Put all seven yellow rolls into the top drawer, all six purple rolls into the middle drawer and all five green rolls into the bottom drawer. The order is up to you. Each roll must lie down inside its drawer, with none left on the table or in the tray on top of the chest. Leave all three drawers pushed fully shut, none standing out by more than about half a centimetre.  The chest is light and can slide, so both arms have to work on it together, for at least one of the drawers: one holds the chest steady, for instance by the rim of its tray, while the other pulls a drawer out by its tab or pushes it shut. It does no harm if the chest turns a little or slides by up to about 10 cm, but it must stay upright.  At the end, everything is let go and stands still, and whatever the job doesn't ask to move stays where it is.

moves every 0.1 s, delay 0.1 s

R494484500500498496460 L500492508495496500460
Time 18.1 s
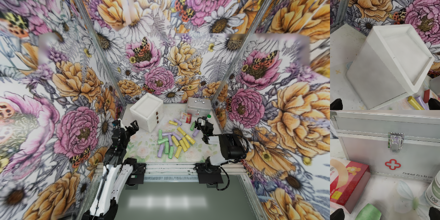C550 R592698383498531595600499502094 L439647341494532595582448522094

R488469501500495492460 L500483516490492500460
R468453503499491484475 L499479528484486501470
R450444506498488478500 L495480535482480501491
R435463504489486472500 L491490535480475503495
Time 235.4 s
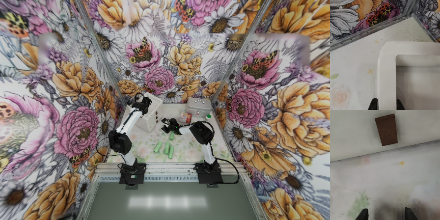C550 R495721377428557540556515581042 L435661379440568543549489586017

R481468523521493511500
R488468516515496509500
R491473514511498508500
R493478512508499507500
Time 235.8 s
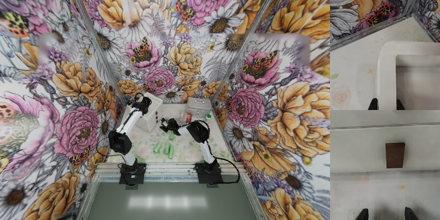C550 R491719381422546542549504587042 L435661379440568543549489586017

R494480512507499506500
R495484510505499505500
R498490507503500503500
R501497504
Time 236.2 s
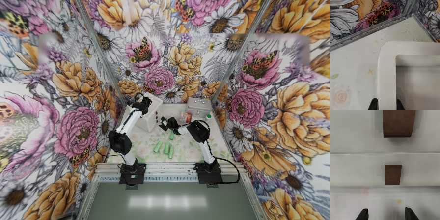C550 R489714383419540543548501588042 L435661379440568543549489586017

R501502501
R501503500
R501503500
hold
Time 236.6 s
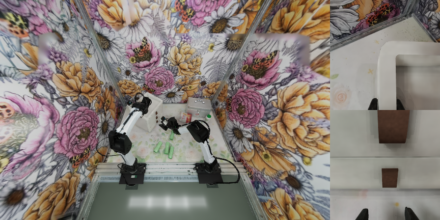C550 R489713384419539544548501588042 L435661379440568543549489586017

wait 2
R494503505
R487504511
R484505512
R485507509498499499500
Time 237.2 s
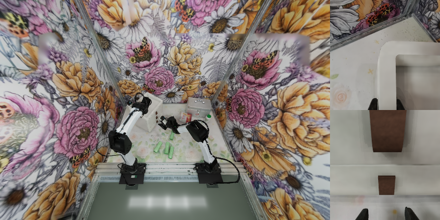C550 R487713387419537544548500588042 L435661379440568543549489586017

R489507505498500498500
R490507503497500498500
R491506500497500498500
R492506499
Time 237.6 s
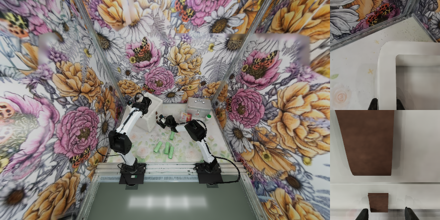C550 R484713391418537545548500588042 L435661379440568543549489586017

R492506497
R493507497
R492506496
R492506496
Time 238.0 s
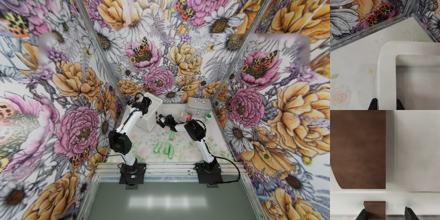C550 R482714392419537544548501588042 L435661379440568543549489586017

R493505495
R494505495
R495504495498500499465
R495503495498500499465
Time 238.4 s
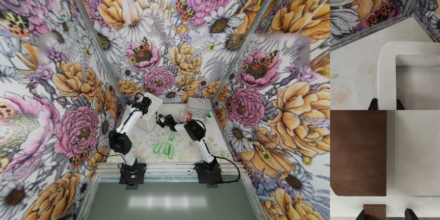C550 R481714392418538543547501588034 L435661379440568543549489586017

R498502499499502499481
R500501500499502499488
R502501501499502499488
R503501500499503499488
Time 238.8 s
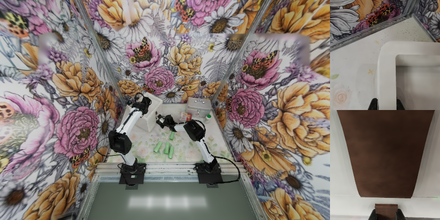C550 R480714391417538541545501589020 L435661379440568543549489587018

R509501497499502499490
R515501493499502498490
R522501488498502496490
R527501484496502494490
R534501479494501491490
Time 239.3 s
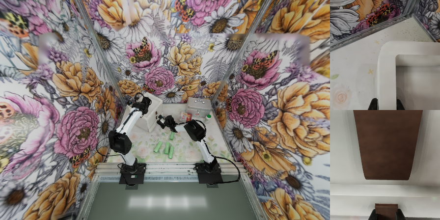C550 R483714389418538542546501589020 L435661379440568543549489587018

R541501476492501488490
R547501473490501485490
R550501472489501484490
R550502472489501484490 L499497502
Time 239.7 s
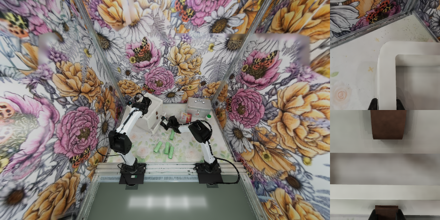C550 R493714383422548541547500588020 L436662379441569542549489587018

R549502472489500484490 L498497502
R544501475491500488490 L498497502
R539501477493500491490 L498497502
R532501480495500494490 L498497502
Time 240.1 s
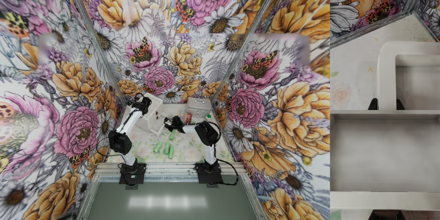C550 R505714377429560538547500588020 L436662379442569542549489587018

R528500483496500496490 L498498502
R520500487496500497490 L498498502
R515500490497500498490 L498498502
R511500492497500498490 L498498502
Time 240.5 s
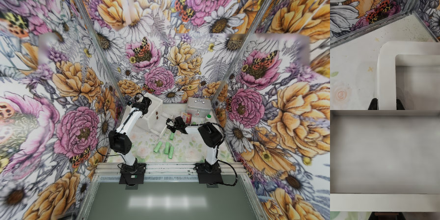C550 R510714374431562537547500588020 L436662379442569542549489587018

R511500492497500498490 L498498502
R511500492497500498490 L498498502
R511500492497500498490 L498498502
R509500493497500499490 L498498502
R505500495 L498498501
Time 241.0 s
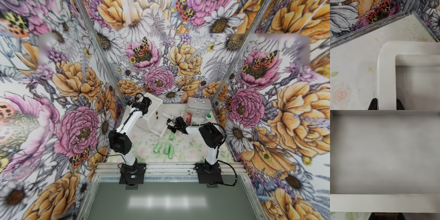C550 R511714373431563536547501588020 L436662379442569542549489587017

R502500497 L498498501
L498498501
L498498500
L498498500
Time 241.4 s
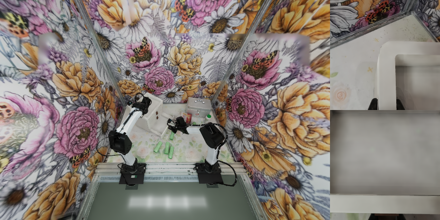C550 R513714373432564536547501588020 L436662379442569542549489586017

L498498500
L498498500
R499499499499501501509 L498498500
R499498499 L498498500
R499498499499500501514 L499498500
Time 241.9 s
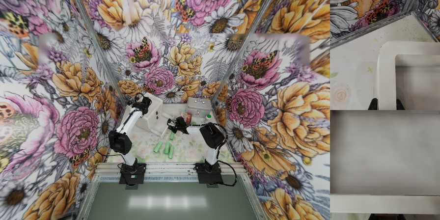C550 R513714372432565535547501588020 L436662379441569543550489586017

R499497501501500500514 L499500498
R507493498503500500509 L498501497
R513489494504499500500 L498501497
R521484490495508497528 L499502497
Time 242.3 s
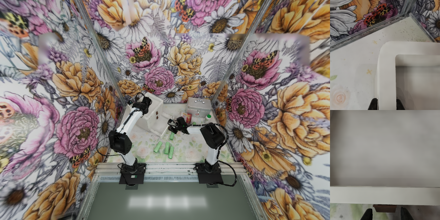C550 R515715370433566533549506587033 L436661380441567544551489585018

R523481489485517494528 L500501497
R522480485477527491515 L500502497
R523481485471535487500 L500501497
R521481483470543484500
